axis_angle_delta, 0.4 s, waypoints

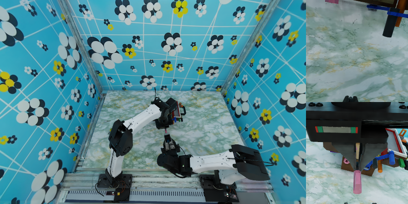R 204 -13 157, 96 12 -25, 17 -97 20, 23. L 283 0 144, 3 -17 -99, 16 -97 17, 5. Camera -118 69 883, 64 1 -77, 1 -100 -1

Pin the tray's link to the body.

right gripper: 2.4
left position: 0.1 0.1 -0.3; rotation: -0.10 0.26 0.96 0.8; gripper: 0.0
